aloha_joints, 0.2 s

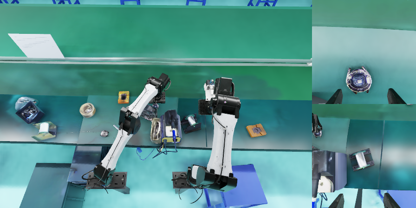R joints -12 75 96 -83 -6 -11, 271 -269 307, 48 1 -88, 1 -100 -1, 51. L joints -32 156 156 -82 -6 -32, 468 -42 54, 18 0 -98, 1 -100 0, 57. Camera -130 -38 976, 53 0 -85, 0 -100 0
[-0.556, 2.716, 2.721, -1.429, -0.097, -0.562, 0.61, -0.206, 1.312, 1.681, -1.452, -0.100, -0.187, 0.54]

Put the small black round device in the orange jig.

[-0.549, 2.750, 2.751, -1.457, -0.086, -0.565, 0.60, -0.206, 1.312, 1.681, -1.452, -0.100, -0.187, 0.53]
